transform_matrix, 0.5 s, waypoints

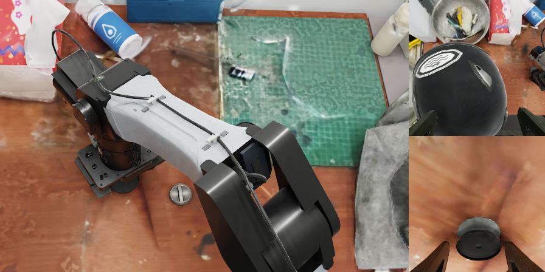R 314 19 15, -2 -1 -100, 53 -85 0, 65. L 281 279 299, 47 2 -88, 1 -100 -2, 92. Camera 8 0 798, 43 -13 -89, -6 -99 11
right matrix: 0.849 0.528 -0.017 0.314 0.527 -0.849 -0.013 0.019 -0.021 0.002 -1.000 0.015; gripper: 0.065
left matrix: 0.883 0.009 0.469 0.281 0.000 -1.000 0.020 0.279 0.469 -0.017 -0.883 0.299; gripper: 0.092

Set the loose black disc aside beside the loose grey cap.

right matrix: 0.849 0.528 -0.012 0.313 0.528 -0.849 -0.009 0.019 -0.015 0.001 -1.000 0.014; gripper: 0.044
left matrix: 0.883 0.009 0.470 0.281 -0.001 -1.000 0.020 0.279 0.470 -0.018 -0.882 0.300
